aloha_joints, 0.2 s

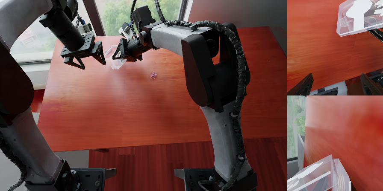R joints 25 138 104 -25 -43 22, 450 110 39, 4 77 -63, 28 -62 -73, 26. L joints -1 120 104 -82 16 0, 370 178 111, -13 -28 -95, 3 -96 28, 80. Camera 53 -3 559, 40 1 -91, 0 -100 -1
[-0.009, 2.089, 1.810, -1.430, 0.286, 0.002, 0.86, 0.445, 2.415, 1.815, -0.445, -0.752, 0.386, 0.28]

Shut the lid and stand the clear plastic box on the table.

[-0.009, 2.089, 1.810, -1.430, 0.286, 0.002, 0.86, 0.451, 2.408, 1.818, -0.455, -0.752, 0.395, 0.29]
